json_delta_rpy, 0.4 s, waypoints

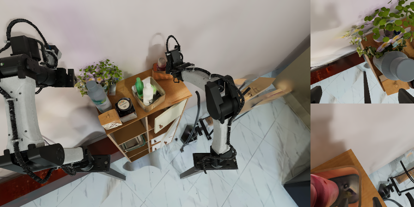R 513 -136 108, 73 -8 -68, -9 -100 1, 29. L 278 352 307, 47 -2 -88, -1 -100 1, 94. Camera -123 -5 868, 46 -2 -89, -2 -100 1

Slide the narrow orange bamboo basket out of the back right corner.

{"right": {"position": {"x": 24.4, "y": -1.7, "z": -21.5}, "rotation": {"roll": 0.3, "pitch": -1.5, "yaw": -0.1}, "grip": 0.29}}
